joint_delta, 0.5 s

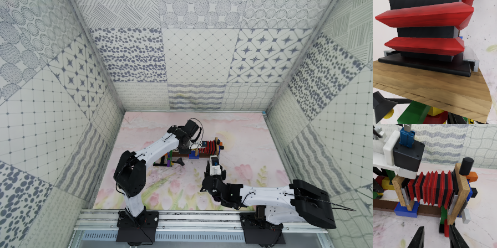R joints 70 79 32 10 63 29, 240 -66 158, 96 7 -28, 9 -99 7, 30. L joints -38 103 86 -53 -9 55, 345 67 139, 33 -11 -94, -94 1 -34, 33. Camera -95 65 906, 62 1 -78, 1 -100 0

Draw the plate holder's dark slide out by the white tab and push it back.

R474459438531511534501 L507500504493513509467
